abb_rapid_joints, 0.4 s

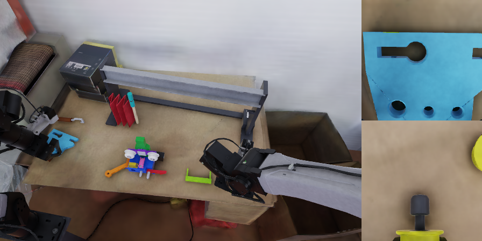R joints 58 100 60 -41 21 69, 216 -154 27, 37 -8 -93, -21 -98 0, 29. L joints 18 73 36 -39 8 29, 224 455 28, 26 -5 -97, -21 -98 -1, 91. Camera -49 -39 673, 57 10 -81, 17 -99 0
T_ROB_R: MoveAbsJ [58.3,100.2,59.5,-40.9,21.4,68.8], vmax, fine, tool0;
T_ROB_R: g_MoveTo 28.9;
T_ROB_L: MoveAbsJ [18.0,72.8,35.7,-38.7,7.8,29.3], vmax, fine, tool0;
T_ROB_L: g_MoveTo 91.4;

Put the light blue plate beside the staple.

T_ROB_R: g_MoveTo 15.8;
T_ROB_L: MoveAbsJ [17.4,76.0,34.8,-35.1,8.3,29.1], vmax, fine, tool0;
T_ROB_L: g_MoveTo 91.7;
